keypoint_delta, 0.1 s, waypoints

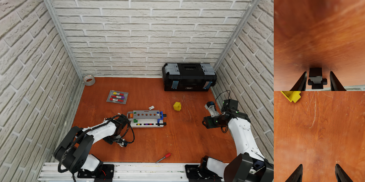R 442 761 364, -7 93 36, 99 0 17, 54. L -176 877 313, -34 93 16, -45 -2 -89, 39. Camera 895, 1 78 62, 100 -1 0

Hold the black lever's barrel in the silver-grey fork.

R499500500505500501496500500 L500500503501502498504500506
